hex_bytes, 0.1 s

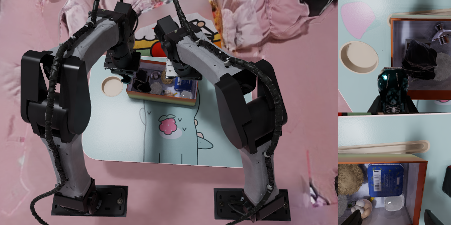R 53 719 336, 14 98 12, 99 -13 -11, 71. L -138 710 337, 0 100 -5, 99 0 -12, 28. Camera 819, 0 96 28, 100 0 0

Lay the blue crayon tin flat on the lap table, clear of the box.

8047F68037F77FE7FB3B47FF7FF807800800800C2A
